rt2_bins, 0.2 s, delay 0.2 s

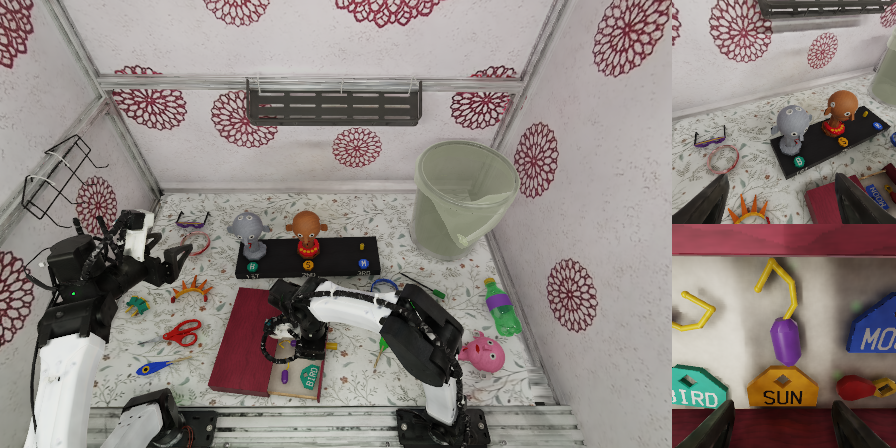R 183 -12 40, 1 1 -100, 99 -11 1, 70. L 297 284 305, 86 -37 -34, -39 -92 1, 77. Camera -134 -58 887, 64 -1 -77, -1 -100 1

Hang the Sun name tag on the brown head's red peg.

0 127 127 124 126 130 127 68 128 128 128 128 128 128 48
